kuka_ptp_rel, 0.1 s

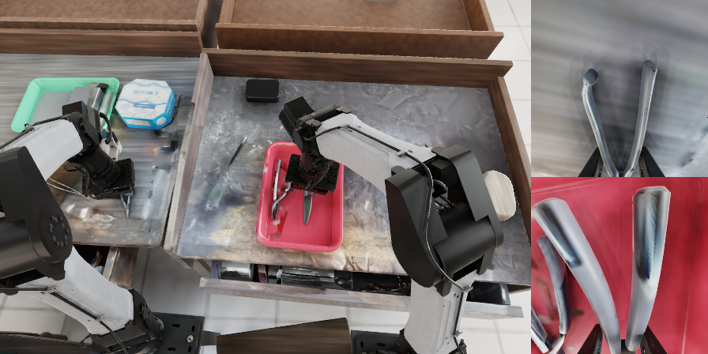R joints 31 117 84 -56 0 40, 326 -53 16, 0 1 -100, -17 -99 -1, 31. L joints 23 104 64 -51 0 5, 286 369 15, 0 0 -100, 31 -95 0, 30. Camera 10 0 704, 44 6 -90, 8 -100 -3

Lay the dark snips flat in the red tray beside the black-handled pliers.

R: GRIP(20.7)
L: PTP_REL {A1 0.07, A2 -0.01, A3 -0.02, A4 0.04, A5 0.01, A6 0.46}
L: GRIP(14.0)
